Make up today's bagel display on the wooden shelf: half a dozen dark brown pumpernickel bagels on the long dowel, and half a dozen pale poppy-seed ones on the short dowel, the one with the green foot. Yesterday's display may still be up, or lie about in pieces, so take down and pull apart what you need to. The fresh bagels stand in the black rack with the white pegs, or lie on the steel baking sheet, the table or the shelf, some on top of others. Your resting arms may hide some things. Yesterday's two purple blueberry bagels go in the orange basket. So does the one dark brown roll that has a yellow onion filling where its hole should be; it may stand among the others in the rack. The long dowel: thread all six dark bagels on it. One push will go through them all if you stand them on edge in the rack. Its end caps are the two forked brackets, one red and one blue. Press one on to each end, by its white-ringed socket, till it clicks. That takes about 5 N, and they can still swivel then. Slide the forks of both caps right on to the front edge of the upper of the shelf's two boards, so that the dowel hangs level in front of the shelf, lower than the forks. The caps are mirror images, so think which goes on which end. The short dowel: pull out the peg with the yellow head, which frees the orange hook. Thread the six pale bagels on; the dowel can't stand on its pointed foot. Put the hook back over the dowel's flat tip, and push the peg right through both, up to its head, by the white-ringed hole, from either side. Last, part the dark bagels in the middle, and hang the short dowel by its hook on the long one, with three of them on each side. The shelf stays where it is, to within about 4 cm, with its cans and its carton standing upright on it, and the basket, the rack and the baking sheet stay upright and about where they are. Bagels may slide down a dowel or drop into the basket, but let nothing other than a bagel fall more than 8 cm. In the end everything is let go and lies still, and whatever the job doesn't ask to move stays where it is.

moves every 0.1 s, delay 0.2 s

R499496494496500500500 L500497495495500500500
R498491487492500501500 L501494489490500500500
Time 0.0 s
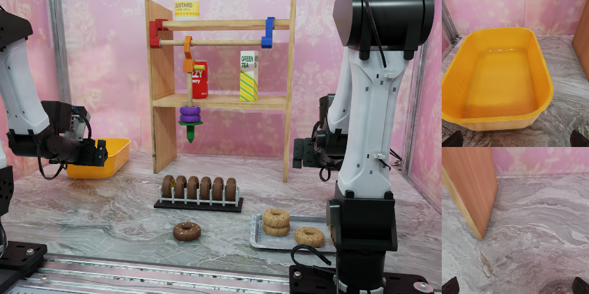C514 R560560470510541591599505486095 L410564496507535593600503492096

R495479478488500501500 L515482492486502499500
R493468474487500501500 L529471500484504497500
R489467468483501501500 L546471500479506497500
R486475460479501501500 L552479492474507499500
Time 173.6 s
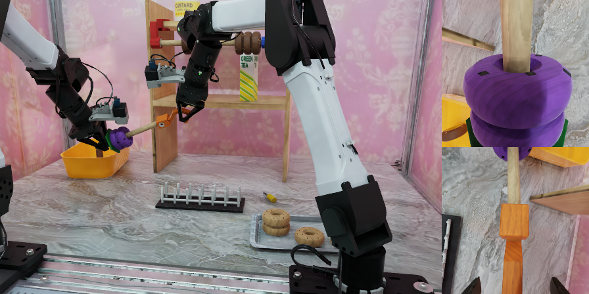C514 R476534480463584541499456590058 L425557490540581542504544410020

hold
hold
hold
hold
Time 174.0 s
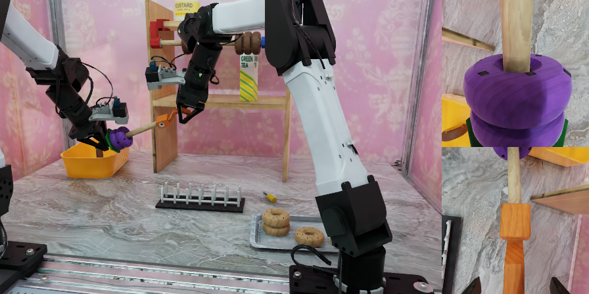C514 R476535481463583541499456590058 L425557490540581542504544410020

hold
R501498500
R501498500
R500498500
R500498500
R500498500500500500460
R501498500500500500460
R500498500500500500467
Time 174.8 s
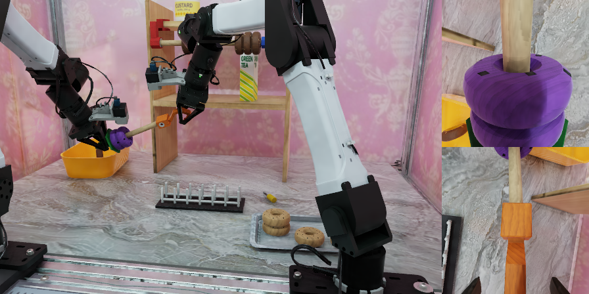C514 R476535480463583541499456590039 L425557490540581542504544410020

R500498500500500500487
R500498500500500500493
R500498500500500500494
R500498500500500500494
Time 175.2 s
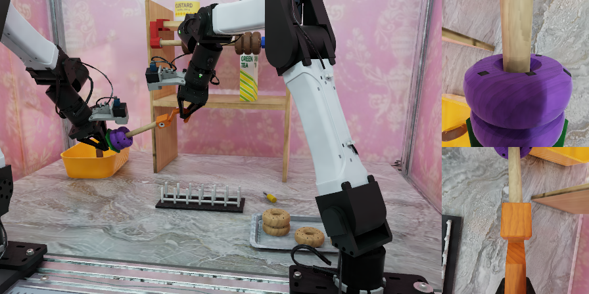C514 R476535481463583541499456590013 L425557490540581542504544410020

hold
hold
R500498499500500499490
R500498499500501498490
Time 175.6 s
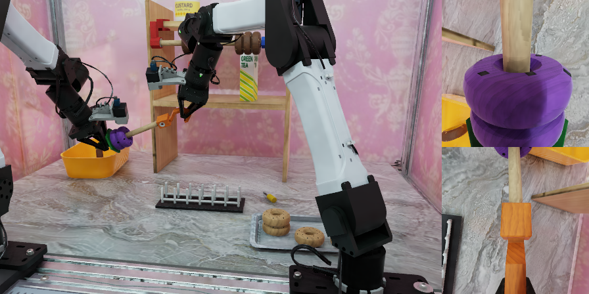C514 R476535480463584541500456590013 L425557490541581542504544410020

R500497499500502496490
R500498500501502496490
R503499500501503496490 L498501500
R504499499501503496490 L498501500
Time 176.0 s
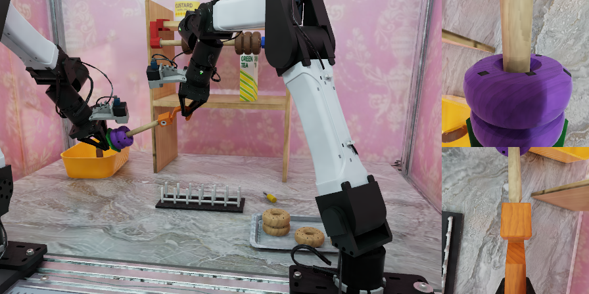C514 R477533480466585541500457590013 L425557490541581542505544410020

R508497498501502497490
R512495498501501497490
R515494497
R516493495
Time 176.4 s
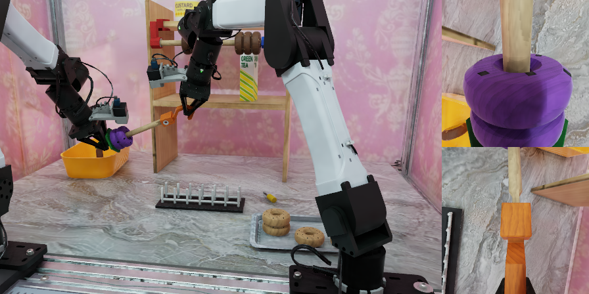C514 R478533480468585541500457590013 L425557490540581542505544410020

R517491495
R515492495
R513494495
R511495494
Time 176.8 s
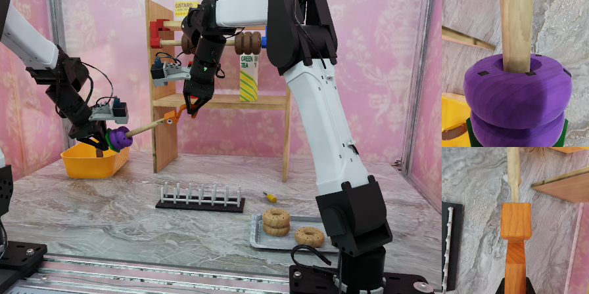C514 R482531480469586541501457590013 L425557490540581542505544410020

R512495494
R513493494
R510493494
R507494495
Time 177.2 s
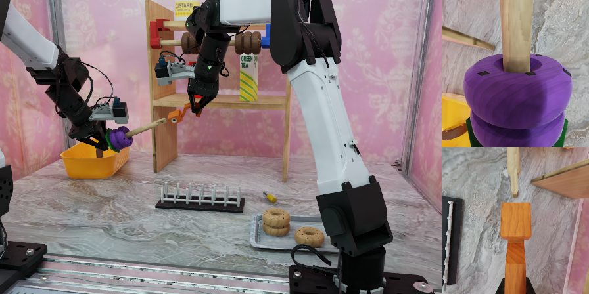C514 R484531480470586541501457590013 L425557490540581542505544410020

R503496495
R503497495
R503497495
R503497495
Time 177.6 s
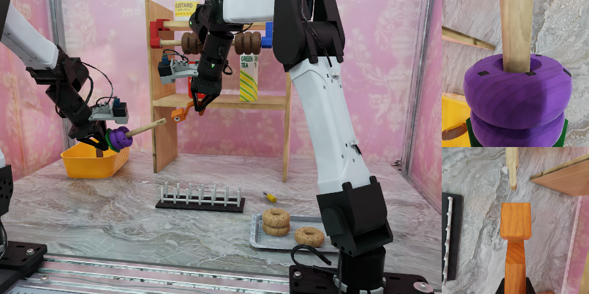C514 R485530479470586542501456590013 L425557490540581542504544410020

R502497496
R501497498
hold
hold
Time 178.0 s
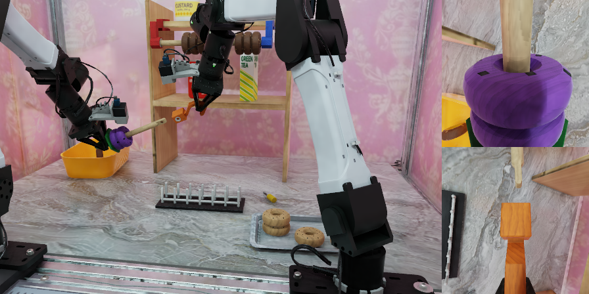C514 R486530478470586541499456590013 L425557490540581542504544410020

R499500502
R499500502
R499500502
R499500502
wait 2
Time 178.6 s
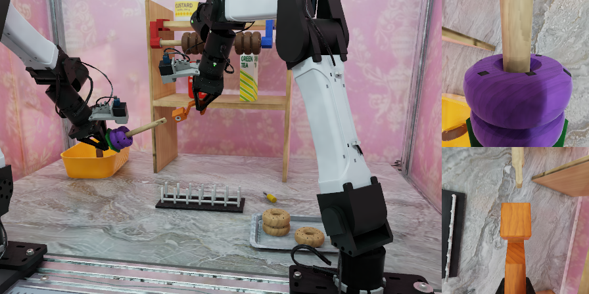C514 R486529478470586542499456590013 L425557490541581542504544410020

hold
R512510501500502493490 L482500502504490506490
R525520501500504486490 L465499505507480511490
R544535496499505475490 L444496502512468518490
R558543492498506468490 L430489501516460522490
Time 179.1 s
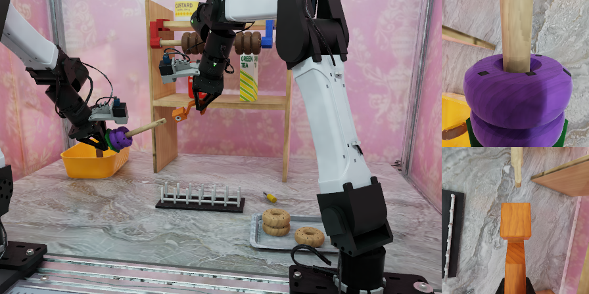C514 R487531478473587542498456590013 L422558490536582544507544411020

R567541486497505463490 L423483501519456524490
R572536483497503461490 L420482502521454525490
R576529479496501458490 L418482502521453525490
R578525474495500456490 L418481500522452525490
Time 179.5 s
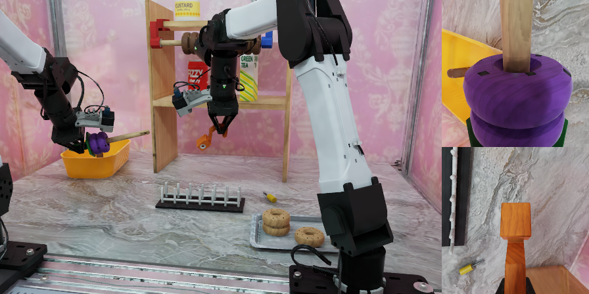C514 R504547474502593537489464593013 L404558487500580560525558422020

R579519471494498454490 L417478498523452526490
R580514467492496453490 L418476496524452527490
R573508468492495456490 L429475491513460531490
R567503470491494459490 L440476487500467533490
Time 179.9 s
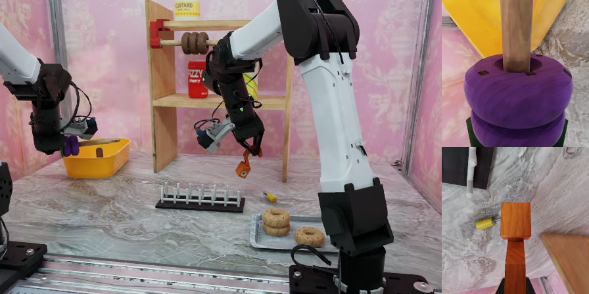C514 R525558465538587530476478595013 L382557486458567561535574443020

R549504478494495468490 L462464491490477534490
R534508485496496477490 L479449498484485533490
R521510492498497485490 L494444505480491533490
R514512496498497489490 L504450505475495533490
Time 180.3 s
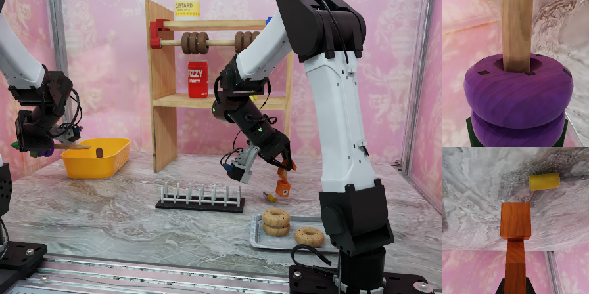C514 R541563457561575525468494595013 L370552486429555544527579445020

R510510497498498491490 L507464505475496530490
R509509497497498491490 L507471506478496526490
R509507496496499491490 L501478499486496520490
R509506495495499491490 L497481494493497515490
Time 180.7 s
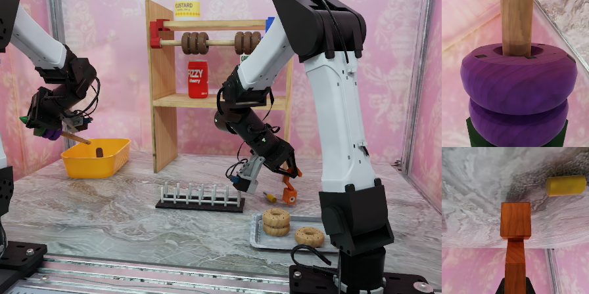C514 R542566457562573528467493594013 L374541494419547535510570429020

R510504494495499491490 L494484488497497512490
R510503494496499492490 L495485491500497511490
R510502493496499492490 L496485493501497510490
R510502493495499491490 L496486494501497509490
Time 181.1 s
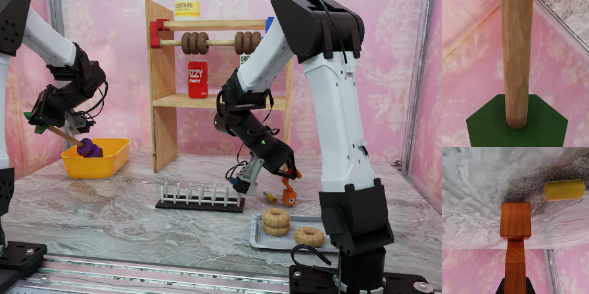C514 R542567457563573528467493594013 L374540494416544531506565424020

R508501494495499492490 L497488495501498508490
R506501495496499494490 L498489496502498506490
R504499496498499497490 L498492497502498504490
R502498498 L499495498
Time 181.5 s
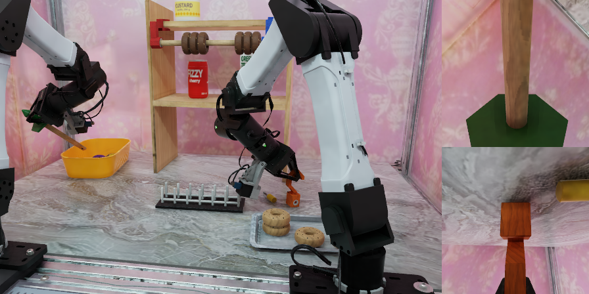C514 R544568456567570526466498594013 L374537493413539530503565424020

R500499498 L499497499
L500498500
hold
hold
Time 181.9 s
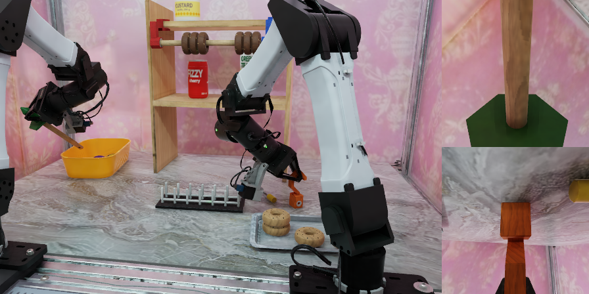C514 R545568455568569525465500594013 L373536492412537529502566424020

hold
R499499500500500501524
R499499500500500501524
R499499500500500501518
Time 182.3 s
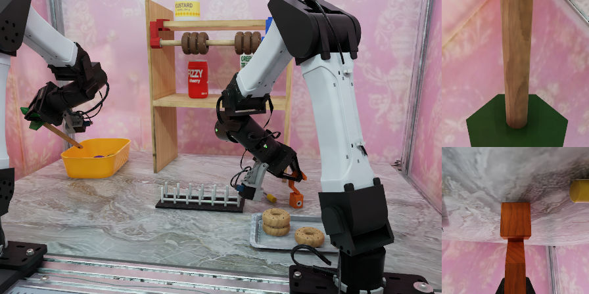C514 R545568455568569525465500594018 L373536492412537529503566425020

hold
hold
hold
R492490493499502501500 L516507497501506489490
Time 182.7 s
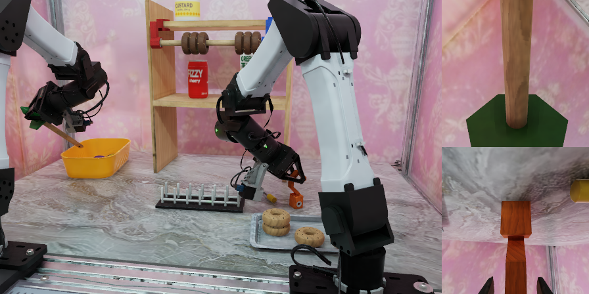C514 R545568455568569525465500594036 L373536492412537529503566425020

R484482486498503501500 L533513494502511479490
R471480477500509510500 L555523495503518468490
R461483469502514519500 L569533497501522461490
R464493454501524529500 L575545504499524459490
R468501443499531535500 L578552512497524458490
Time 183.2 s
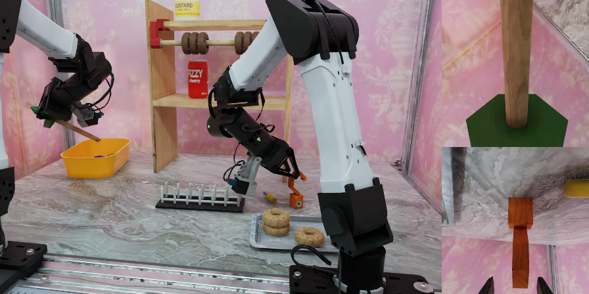C514 R537563451565573523468498595036 L386537492427553544507569428020

R471506437496535536500 L581552517497525459490
R472509434492535535500 L583549520498526460490
R474509446492529528500 L588544518499528460490
R478507458493523522500 L592542516498530461490
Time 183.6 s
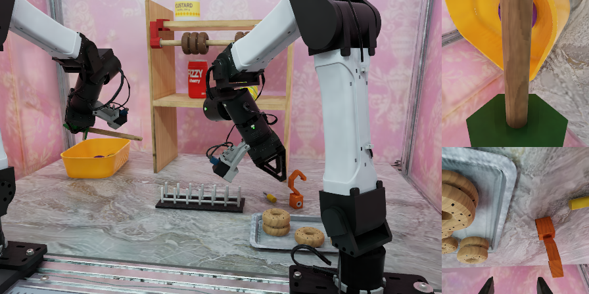C514 R530561435541591509497492600036 L408548495463575556516564425020

R483505475495515514500 L595536510498533462490
R488505485496510508500 L598529505499536462490
R491504493497506505500 L598520496499539461490
R494504495497504503500 L599512489500541461490
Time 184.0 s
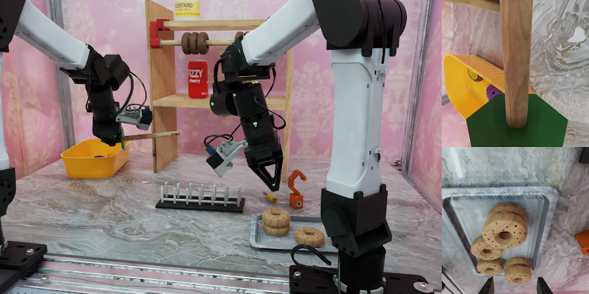C514 R526561426527596500514496599036 L433558498506581559517557420020

R495504496498503502500 L598506482501543461490
R495504497498503502500 L597501476502545461490
R496504497498502501500 L594502472502546463490
R498503498 L591503469502546464490
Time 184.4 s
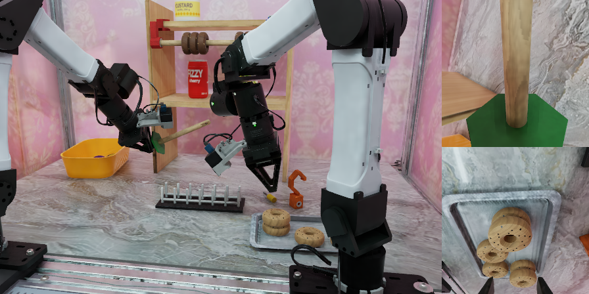C514 R525562425525597498516498599036 L459560495552570548508552415020

R499503499 L582511472501542468490
R500503500 L573513477501537472490
R500502500 L556510484502529478490
L541508486502523482490
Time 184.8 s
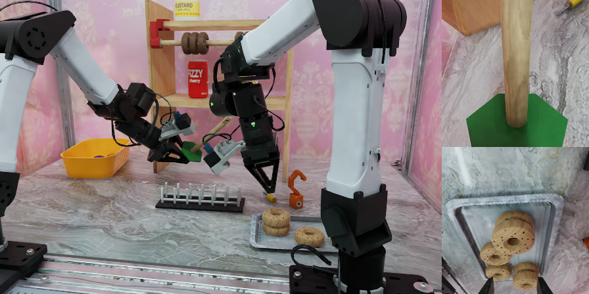C514 R524562424524597497518499598036 L484567488582553521491549413020

L524502488502516487490
L513500491502511491490
L506499492501508493490
L505500493501507494490
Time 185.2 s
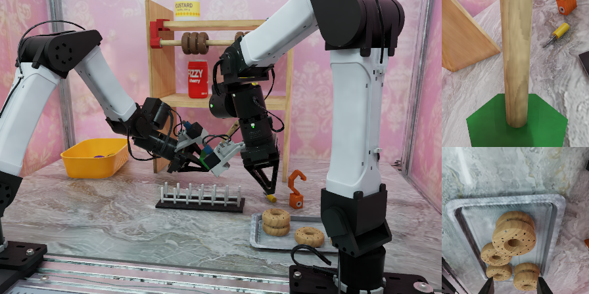C514 R524562424524597496518499598036 L493569487589544510485551415020

L504502493501507495490
L503503493500506496490
L502504493500505497490
L501504495500504498490
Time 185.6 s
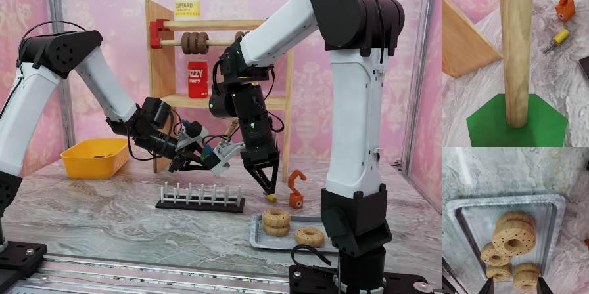C514 R524562424524597496517499598036 L494568486591541508484552416020

L500502497500503499490
L500502498
hold
hold
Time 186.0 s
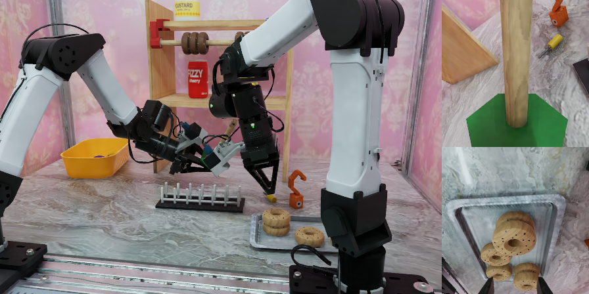C514 R524562424524597496517499598036 L495569485592539504482552417020

L499501501
hold
hold
R500510502501501501533
R500521504502501501533
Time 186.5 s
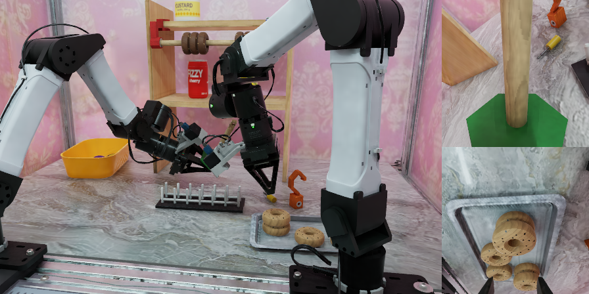C514 R524562424524597496517499598036 L495569485592538504482553417020

R503529503502501501517
R504531504
R504526504503501501500
R504523505
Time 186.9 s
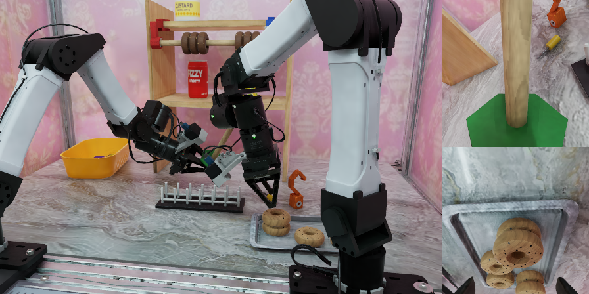C514 R526570422525597495518501598068 L495569485592539504481552417020

R504517505502501501500
R504514505
R502508506
R501505505
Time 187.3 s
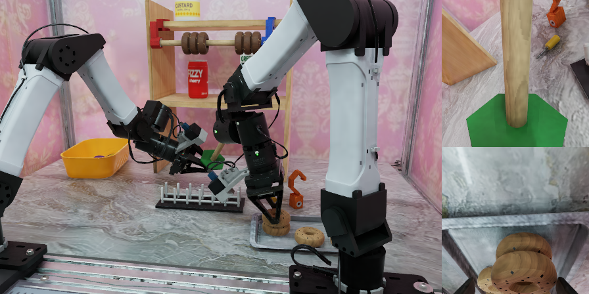C514 R527576422525597494519501598068 L495569484592539504481552417020

R501502504
R502502504
R502501503
R502501502
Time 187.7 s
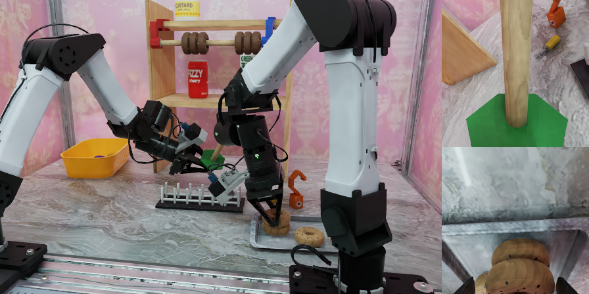C514 R527577422525597495519500598068 L495569485592539504481552417020

R502501502
R502501501
hold
hold
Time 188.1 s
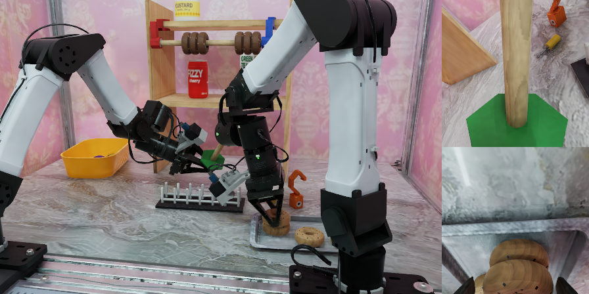C514 R527577423524597495519500598068 L495569485592539504481552417020

hold
hold
R500499500500500500475
R500499500500500500475
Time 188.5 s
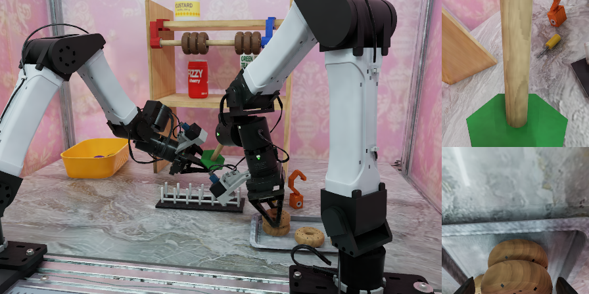C514 R527577423524597496519500598068 L495569485592539504482552417020

R500499500500500500487
R500499500500500500489
R500499500500500500489
R500499500500500500489
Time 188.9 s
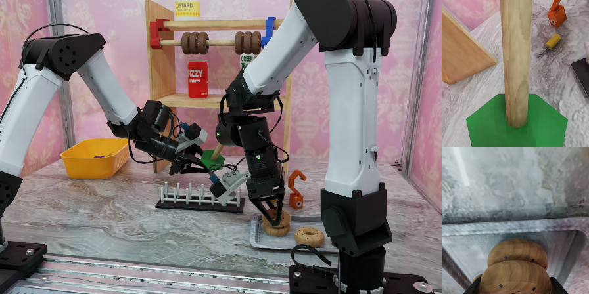C514 R527577423525597496519500598055 L495569485592539504482552417020

R501488499
R502476497499500499490
R496462506503502502490
R490450517509503506490
R483444529516505511490
R480441534519507514490
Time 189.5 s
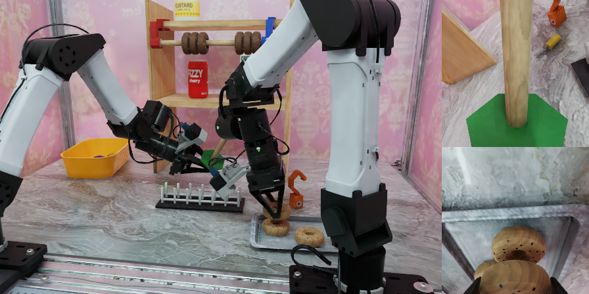C514 R526569425523597498519497598055 L495569485592539504482552417020

R476441538521509516490
R474440541522510517490
R473440542523510518490
R472439543523510519490
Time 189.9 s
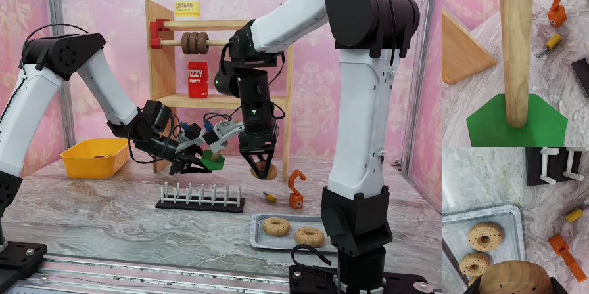C514 R520552437511598518525479595055 L495569485592539504482552417020

R474443540522509519490
R475445538521508518490
R479456531518507516490
R481462525515506514490
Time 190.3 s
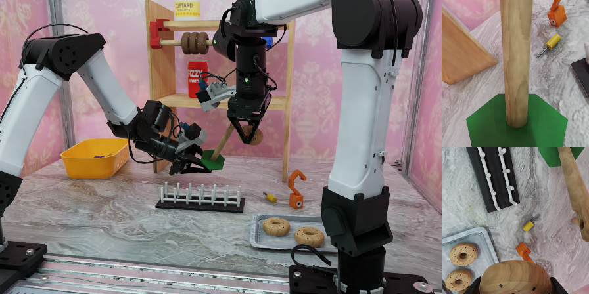C514 R514537448500593536535466587055 L495569485592539504482552417020

R486474518511504510490
R489479513508503508490
R490484511507502507490
R490485510506502507490
